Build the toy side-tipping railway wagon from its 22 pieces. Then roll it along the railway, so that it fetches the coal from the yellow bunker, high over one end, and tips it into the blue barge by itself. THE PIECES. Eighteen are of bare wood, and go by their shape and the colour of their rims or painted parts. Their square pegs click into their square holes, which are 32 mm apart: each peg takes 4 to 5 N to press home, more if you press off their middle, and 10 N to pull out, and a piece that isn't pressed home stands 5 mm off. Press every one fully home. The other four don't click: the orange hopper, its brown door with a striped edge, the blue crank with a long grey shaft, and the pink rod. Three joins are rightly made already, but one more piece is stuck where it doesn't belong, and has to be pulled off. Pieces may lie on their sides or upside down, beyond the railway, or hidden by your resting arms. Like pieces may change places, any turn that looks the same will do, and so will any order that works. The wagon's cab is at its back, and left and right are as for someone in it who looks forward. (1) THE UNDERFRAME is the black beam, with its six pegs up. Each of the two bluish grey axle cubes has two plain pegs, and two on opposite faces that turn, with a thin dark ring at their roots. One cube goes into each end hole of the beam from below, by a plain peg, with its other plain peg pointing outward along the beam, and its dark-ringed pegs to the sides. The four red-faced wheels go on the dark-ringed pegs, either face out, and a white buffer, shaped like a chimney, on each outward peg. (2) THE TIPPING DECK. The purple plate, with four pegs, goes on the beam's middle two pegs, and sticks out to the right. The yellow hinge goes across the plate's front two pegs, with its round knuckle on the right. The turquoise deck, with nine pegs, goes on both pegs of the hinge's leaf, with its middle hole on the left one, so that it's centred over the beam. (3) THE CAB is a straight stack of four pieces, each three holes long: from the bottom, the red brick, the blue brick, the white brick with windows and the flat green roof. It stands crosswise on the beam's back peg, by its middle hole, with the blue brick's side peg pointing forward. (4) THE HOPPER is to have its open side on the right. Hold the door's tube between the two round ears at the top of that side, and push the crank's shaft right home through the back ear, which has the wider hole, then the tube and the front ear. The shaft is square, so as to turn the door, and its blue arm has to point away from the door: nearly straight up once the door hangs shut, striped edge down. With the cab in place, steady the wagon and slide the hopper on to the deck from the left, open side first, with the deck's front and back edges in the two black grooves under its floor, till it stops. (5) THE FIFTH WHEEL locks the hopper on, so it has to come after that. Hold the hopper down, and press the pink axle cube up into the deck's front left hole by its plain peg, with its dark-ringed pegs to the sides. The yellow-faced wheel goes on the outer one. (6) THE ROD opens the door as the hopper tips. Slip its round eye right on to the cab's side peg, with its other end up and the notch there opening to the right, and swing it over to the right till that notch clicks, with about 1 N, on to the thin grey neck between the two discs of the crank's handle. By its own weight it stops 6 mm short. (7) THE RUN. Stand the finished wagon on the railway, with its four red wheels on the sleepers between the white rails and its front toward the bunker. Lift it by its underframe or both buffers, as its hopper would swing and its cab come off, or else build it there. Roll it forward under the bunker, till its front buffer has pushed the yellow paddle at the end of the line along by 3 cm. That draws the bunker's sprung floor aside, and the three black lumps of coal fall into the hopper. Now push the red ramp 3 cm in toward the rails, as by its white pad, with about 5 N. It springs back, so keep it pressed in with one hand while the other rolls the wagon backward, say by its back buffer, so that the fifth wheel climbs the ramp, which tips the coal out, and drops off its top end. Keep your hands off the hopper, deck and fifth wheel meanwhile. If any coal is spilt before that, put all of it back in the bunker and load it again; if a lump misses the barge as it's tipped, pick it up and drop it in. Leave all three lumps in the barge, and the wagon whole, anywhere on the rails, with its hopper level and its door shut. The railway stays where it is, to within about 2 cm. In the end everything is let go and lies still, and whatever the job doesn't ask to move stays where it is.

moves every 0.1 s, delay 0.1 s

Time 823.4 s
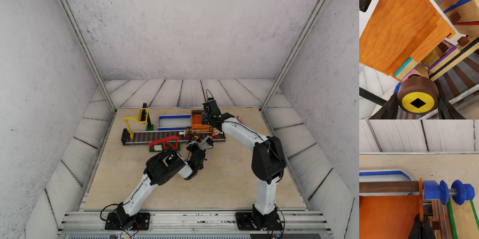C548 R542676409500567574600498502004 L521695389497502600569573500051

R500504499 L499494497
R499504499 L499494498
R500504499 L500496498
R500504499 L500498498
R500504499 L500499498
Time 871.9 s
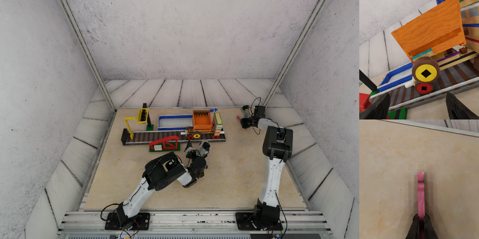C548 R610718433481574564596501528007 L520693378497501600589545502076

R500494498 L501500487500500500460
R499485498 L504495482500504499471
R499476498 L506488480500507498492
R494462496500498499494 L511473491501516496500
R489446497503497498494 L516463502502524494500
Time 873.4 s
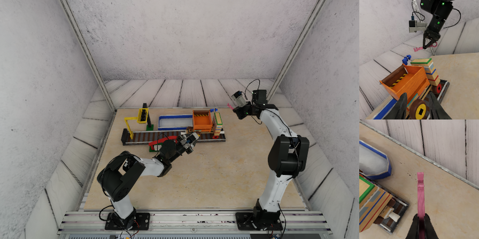C548 R580669415463567565581490558007 L522667369579497562558540429030

R460438445513480495494 L487524436489548503500
R461442441513480495494 L483519435489546502500
R461458440511479495494 L485514444490538501500
R460472440510478494494 L488510453491530501500
R458499442506475494494 L494507468493520501500
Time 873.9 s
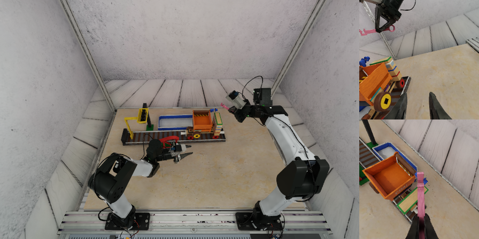C548 R563648394449560562564477574007 L515674350598504518515533407030

R457519444503473494494 L497505481494512501500
R458535445502472494494 L498505491495507501500
R459540445502471494494 L498506496495503501500
R463538443504471496494 L498506498495502501500
R465532443507471498494 L498506499495501501500
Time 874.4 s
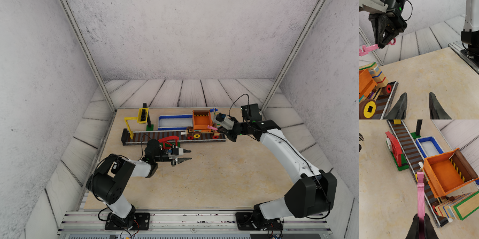C548 R546662369436566539534479592007 L514674344600503504503531405030

R471528445508473500494 L498506500496501501500
R474524449508474501494 L498506500496500501500
R481514463508479502494 L498506501496500501500
R486507475508484502494 L498506501496500501500
R492497489509490502494 L498505501496500501500
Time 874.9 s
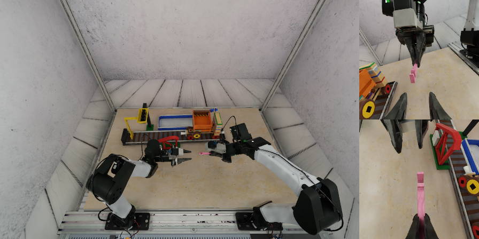C548 R536678347429569516504481598007 L514674344600503504503531405030

R494492497508494503494 L498505501496500501500
R496489502507496503494 L498505501496500501500
R496490502506497502494 L498505501496500501500
R497491502505497502494 L498505501496500501500
R497491502505497502494 L499505501496500501500
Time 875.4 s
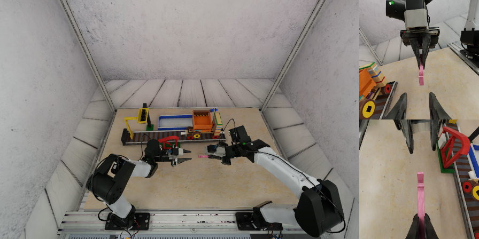C548 R535679345428568514499479598007 L514674344600503504503530405030

R497491502505497502494 L499505500497500501500
R497491502505498502494 L500504500
R497491502505498502494 L500504500
R498492502505498502494 L500503500
R498492502504498502494 L500503500
R498492502504498502494 L500503500
R498492502504498502494 L500503500
R498492502504498501494 L500503500
R498492502504498501494 L500503500
R498492502504498501494 L500503500
R498492502504498501494 L500502500
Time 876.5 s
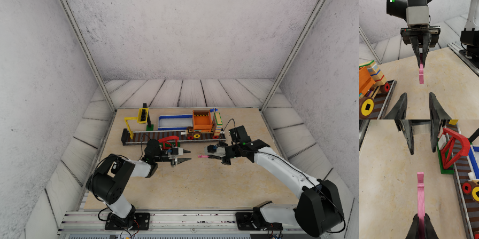C548 R535679345427567514498478598007 L514674344600504504503528404030

R498492502504498501494 L500502500
R498492502504499501494 L500502500
R498492502503499502494
R498492502503499502494
R498493502503499501494
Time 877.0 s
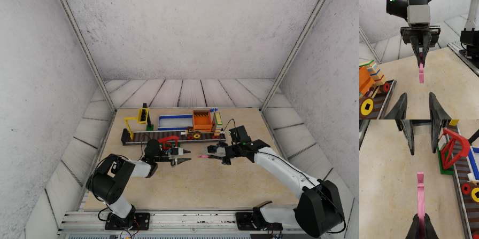C548 R535679345427567514497477597007 L514674344600504504503528404030

R498493502
R499493503
R499493503
R499493503
R498493503
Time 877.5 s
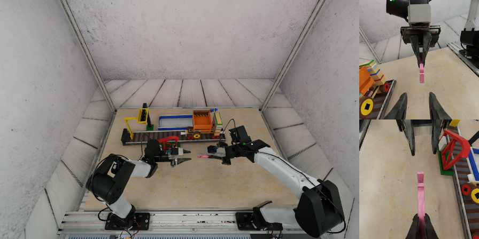C548 R535679345427567514496476597007 L514674344600504504503528404030

R498493503
R499494503
R499495502
R499495502
R499495502
R499495502
R499495501
R499496502
R499496501
R499496501
R499496501
R499496501
R499496502
R499496502
R499497502
